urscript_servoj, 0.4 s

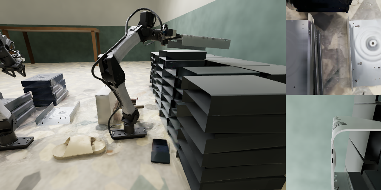R joints -49 67 101 -39 49 89, 84 -597 543, -13 -99 -6, -9 7 -99, 3. L joints 12 77 99 -85 7 12, 271 347 320, 47 -1 -88, -3 -100 0, 51. Camera -682 -289 514, 92 -14 -36, -15 -99 0
servoj([-0.8487, 1.1680, 1.7555, -0.6885, 0.8600, 1.5492]) # right
rq_move(246) # right
servoj([0.2068, 1.3399, 1.7305, -1.4922, 0.1204, 0.2075]) # left
rq_move(112) # left

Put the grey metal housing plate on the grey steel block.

servoj([-0.4659, 1.2165, 1.7918, -0.6145, 0.9818, 1.5797]) # right
rq_move(255) # right
servoj([0.1640, 1.3484, 1.6972, -1.4060, 0.1113, 0.1303]) # left
rq_move(114) # left
